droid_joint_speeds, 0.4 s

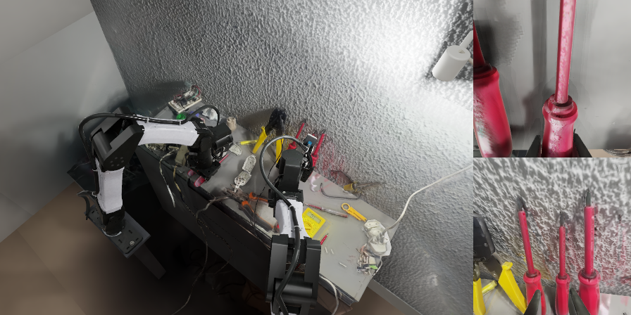R joints 33 122 83 18 17 15, 534 -12 150, 90 26 -35, 22 -96 -15, 21. L joints -16 110 71 -53 1 -18, 318 216 22, -2 -1 -100, 4 -100 1, 23. Camera -19 -222 986, 41 35 -84, 66 -76 0

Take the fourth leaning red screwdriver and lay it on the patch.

[0.00, 0.01, 0.00, 0.00, 0.00, 0.00, 0.77, 0.00, 0.00, -0.01, 0.00, 0.00, 0.00, 0.90]
